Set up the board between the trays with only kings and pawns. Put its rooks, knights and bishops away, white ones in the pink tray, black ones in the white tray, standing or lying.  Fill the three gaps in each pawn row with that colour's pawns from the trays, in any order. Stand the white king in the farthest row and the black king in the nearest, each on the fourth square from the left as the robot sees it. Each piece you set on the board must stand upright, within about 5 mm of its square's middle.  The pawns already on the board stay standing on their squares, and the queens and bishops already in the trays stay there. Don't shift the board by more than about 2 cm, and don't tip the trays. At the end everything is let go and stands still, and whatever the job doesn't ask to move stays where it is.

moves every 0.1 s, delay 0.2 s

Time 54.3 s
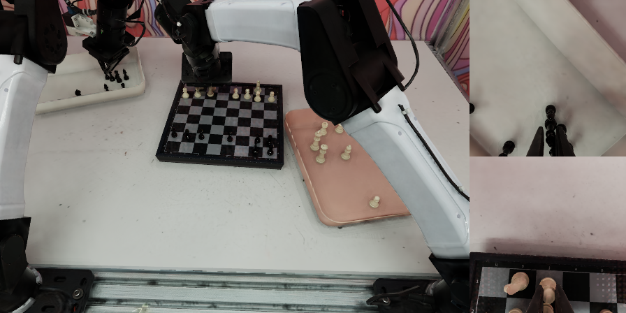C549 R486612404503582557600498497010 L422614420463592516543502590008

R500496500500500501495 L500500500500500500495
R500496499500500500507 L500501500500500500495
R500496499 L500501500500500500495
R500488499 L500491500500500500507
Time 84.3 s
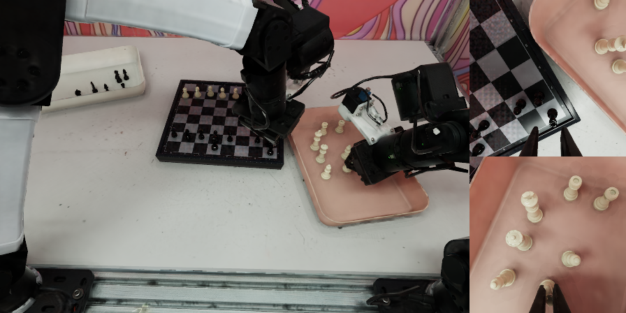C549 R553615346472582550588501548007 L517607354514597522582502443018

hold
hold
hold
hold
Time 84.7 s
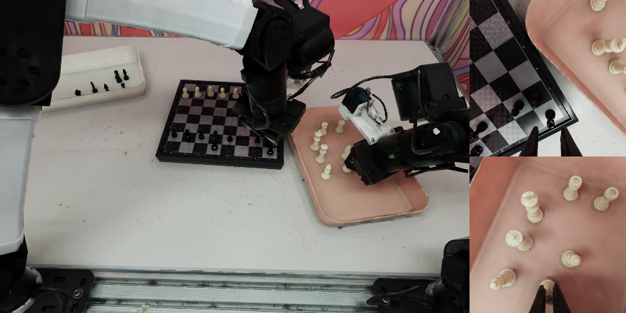C549 R553615346472582550588501548007 L517607354514597522582501442018

L501503500
L501506499
L501508499
L500511498
L499513498
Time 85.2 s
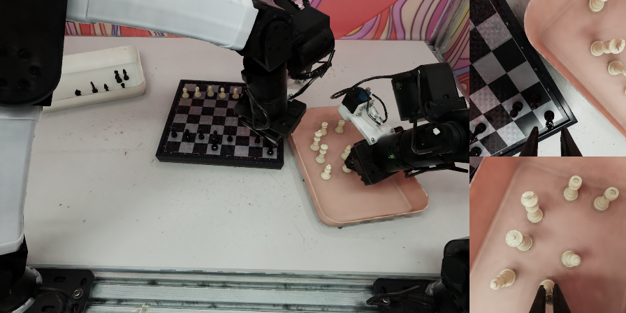C549 R553615346472582550588501548007 L518607354515596522582500442018

L499513498
L499512499
L499510499
L499508499
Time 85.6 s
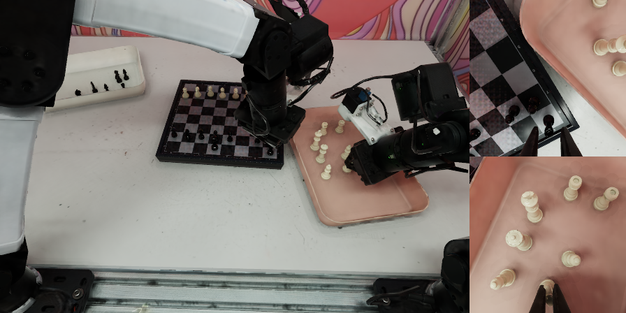C549 R553615346472582550588501548007 L518610354515596522581501442018

L499507499
L499506499
L498505498
L498504498
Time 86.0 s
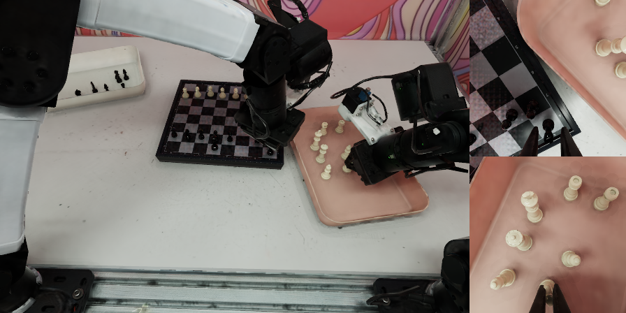C549 R553615346472582550588501548007 L518612354515596522581500442018

L498504498
L498503498
L499502499
hold
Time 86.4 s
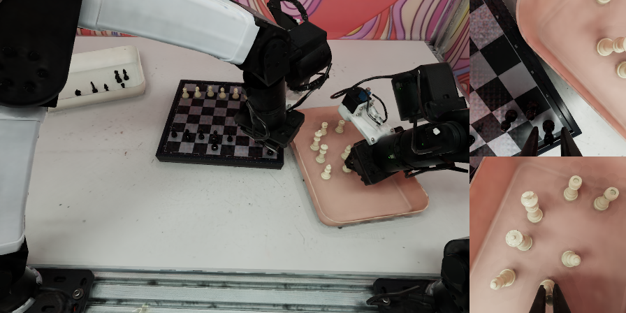C549 R553615346472582550588501548007 L518612354515596522581500442018

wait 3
R500503500
R500505500
R500505500501500500517 L500499500500499500495
R499502502502500500517 L500499500500499500495
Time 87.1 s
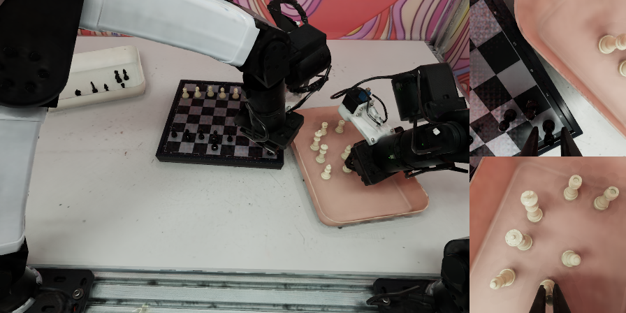C549 R554616346472582549588501548007 L518613353515597522581501442018

R499499504502500500511 L500499500500499500494
R498497505 L500499500500500500495
R498497505 L500499501500500500495
R497497505 L500499501500500501495
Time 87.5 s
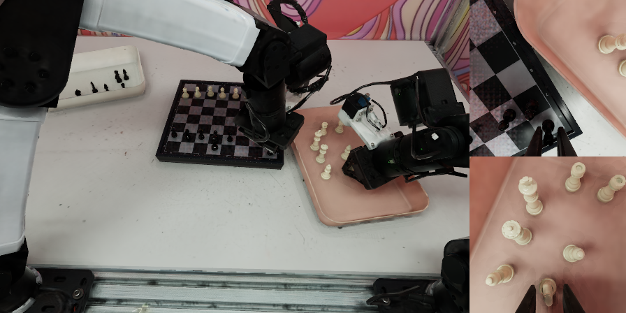C549 R554617345473583549588501548023 L518613353515597521582501442009

R498497504 L500499501500500500495
R498497504 L500499501500500500495
R499497503 L500500500500500500495
R499493502 L500490501500500500507
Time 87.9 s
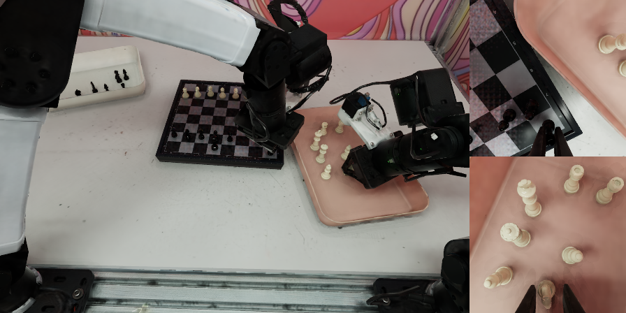C549 R554617346473582550588500548023 L518613353514597521582501442007

R499489502 L500481501
R499478502 L498464502
R500468501 L496451503
R500464499 L485455507500498500500
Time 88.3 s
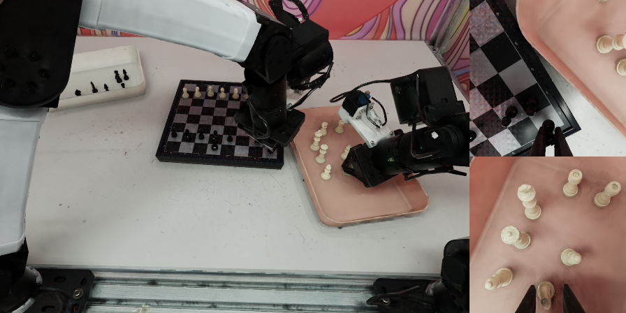C549 R554615347472582551588500548023 L518609354514597521582501442007

R500466496 L474463511500497500500
R497477496494503499500 L454475519500494500500
R494485498493505498500 L442481529501493499500
R489494504492508498500 L429486535501492499500
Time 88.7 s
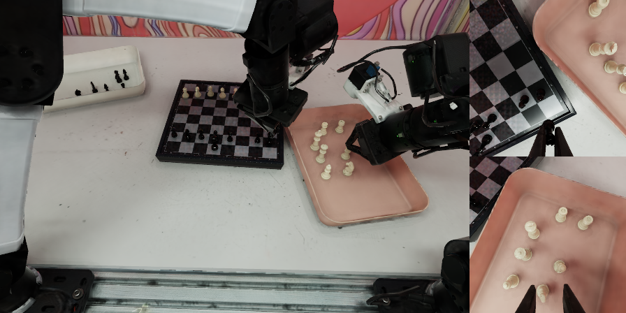C549 R553602350472579554588498548023 L514601357512597521583501445007

R486499510492511497500 L426488539501492498500
R484501518492515497500 L426489541502493497500
R482499523493517498500 L428490542503494496500
R484499523495518499500 L429490541504494497500
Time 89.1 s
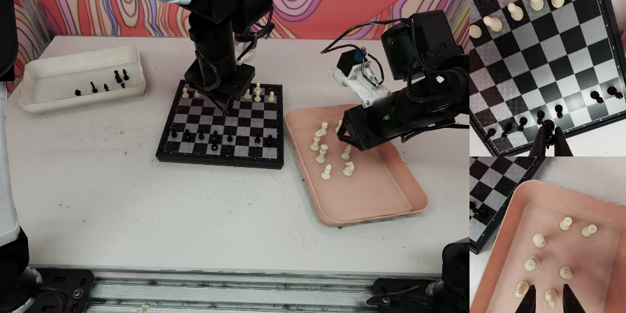C549 R547601353477584549590500543023 L490600370507598520590502457007

R486501520496517499500 L430490541504495497500
R491506514497514499500 L430489541504495497500
R494510511497511499500 L430489542504495497500
R498508507499508499500 L431489545504495497500
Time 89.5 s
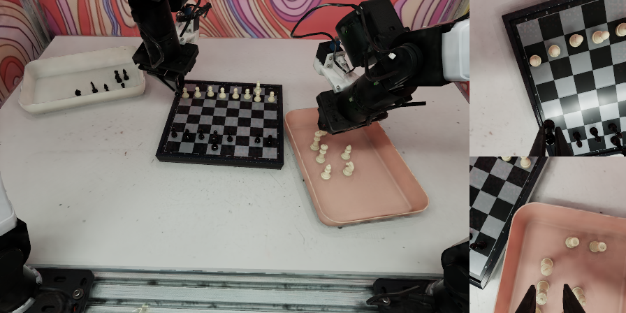C549 R541603360484587547595500531023 L465600384505598521595502469007

R498504506500506500500 L431493545503495498500
R498498505502504501500 L430504542501495499500
R498497504502502501500 L430511539500495499500
R498497503 L436525536500496499500
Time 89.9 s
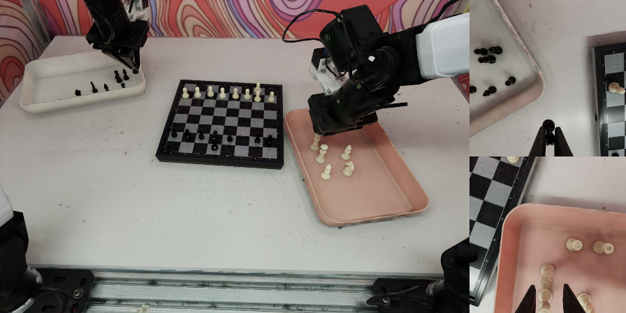C549 R541606361488588546597500525023 L441597401504597525598502480007

R499498501 L441535533500496499500
R499498501 L455537527501498499500
L465533525503499499500
L478520521505500499500
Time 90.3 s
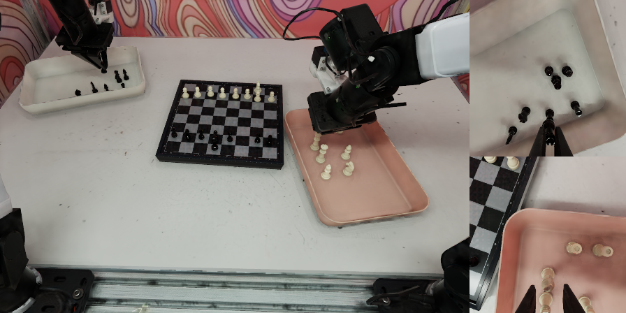C549 R541606362488587547597500525023 L420609411501598521599501489007

L486510519506501499500
L493503515506501499500
L496501512506501498500
L497499510505501498500
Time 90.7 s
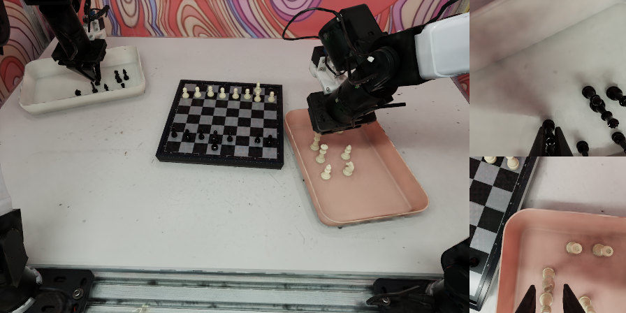C549 R541605362488587547597500524023 L415617414501598521599501490007

L496499507504501499500
L496500505503501499500
L496500504
L496500504
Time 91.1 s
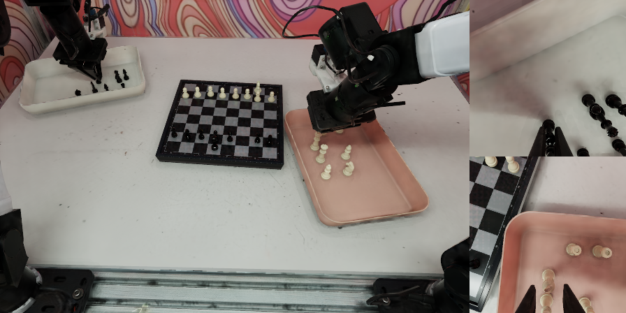C549 R541605362488587548597500524023 L416617416501597523599501490007

L496501503
L497501503
L498501501
hold
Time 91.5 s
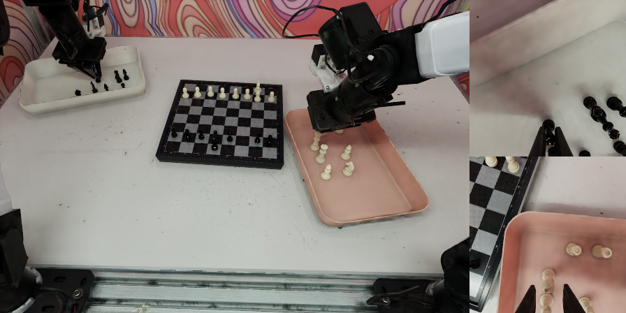C549 R541605362488587548597500524023 L415616417502597525599501489007

L501502499
L501502498
L501501498
hold
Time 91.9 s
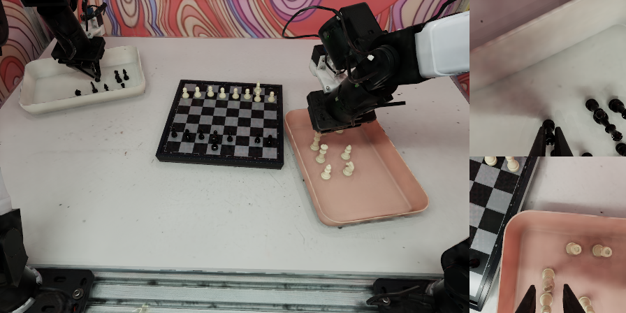C549 R541605362488587548597500524023 L414616417502597526599500489007

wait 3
L500501500
L500503500
L500503500500500500514
L500503500500500500510
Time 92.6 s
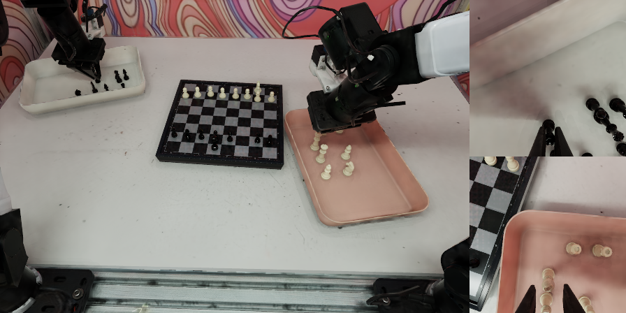C549 R541605362488587548597500524023 L415617417503597525599500489007

L500502500500500500505
hold
hold
hold
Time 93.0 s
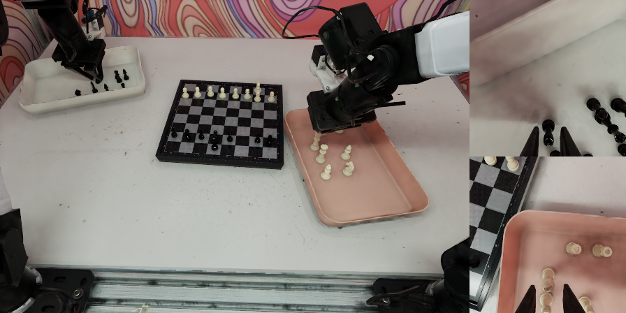C549 R541605362488587547597500524023 L415618416503597525599500489017

hold
R501504499 L500493501
R501508499 L500485500
R501513499 L500470500
R501517499 L500455502
R502519498 L502452504499495499500
R501517498 L504458502497490497500
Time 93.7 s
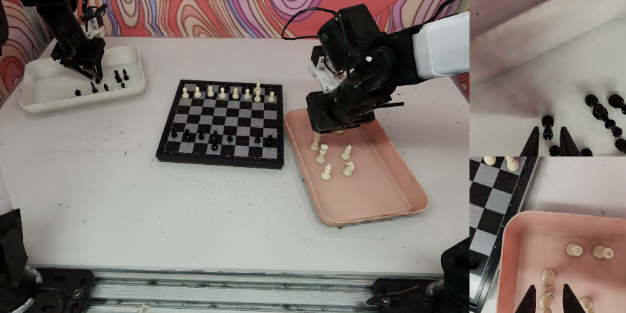C549 R541607362488587547597500524023 L415614417503597524599500489017

R501513499 L510475499494478493500
R501510499 L515493496490468488500
R501508499 L520506496489459484500
R501506498 L525508499490454482500
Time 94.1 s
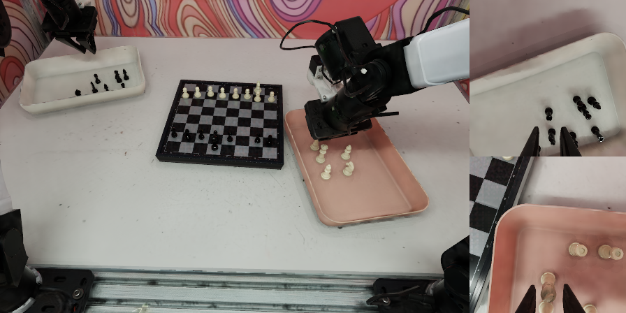C549 R541610362488587547597500524023 L415602421503596526600496505017

R502506498 L525508500492455481500
R502506497 L523507502493456481500
R502506497 L517507502494464484500
R502505497 L514507503495471487500
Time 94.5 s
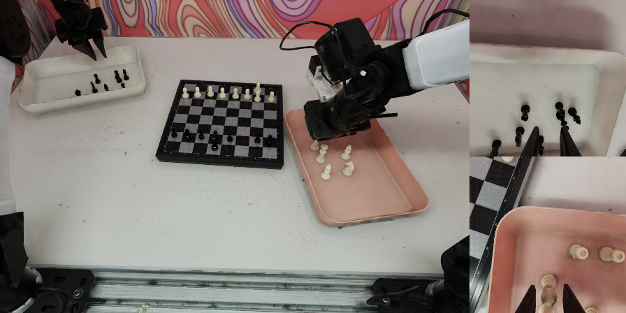C549 R540611362488587548597500524023 L421606421509598520588483545017

R501503499 L511506502496481490500
L509504502497487493500
L507501502499492495500
L505499502499495497500
